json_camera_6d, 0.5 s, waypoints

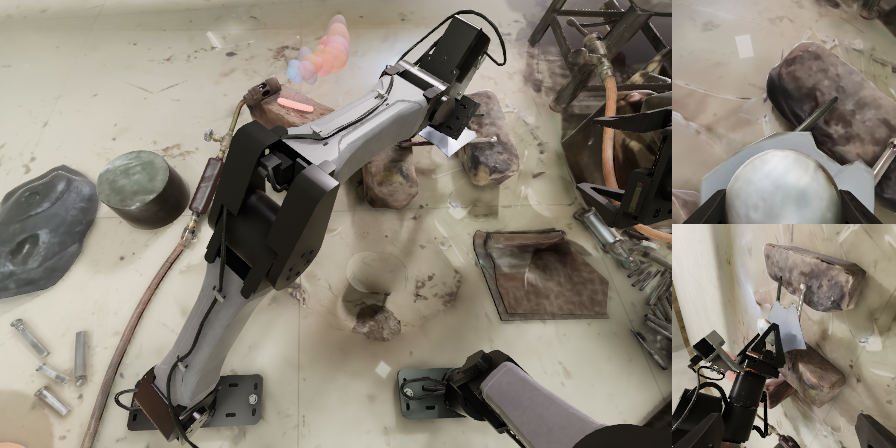R 334 -86 377, -23 -43 88, 15 87 46, 83. L 215 -221 576, 48 -24 84, 77 58 -27, 64. Camera 555, 2 -42 -91
{"right": {"position": [0.334, -0.086, 0.377], "rotation": [0.962, -0.239, 0.135, 0.152, 0.873, 0.463], "gripper": 0.083}, "left": {"position": [0.215, -0.221, 0.576], "rotation": [0.424, -0.777, -0.465, 0.766, 0.582, -0.275], "gripper": 0.064}}

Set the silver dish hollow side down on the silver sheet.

{"right": {"position": [0.334, -0.086, 0.378], "rotation": [0.962, -0.238, 0.136, 0.151, 0.874, 0.462], "gripper": 0.083}, "left": {"position": [0.213, -0.208, 0.592], "rotation": [0.462, -0.770, -0.440, 0.758, 0.600, -0.254], "gripper": 0.054}}
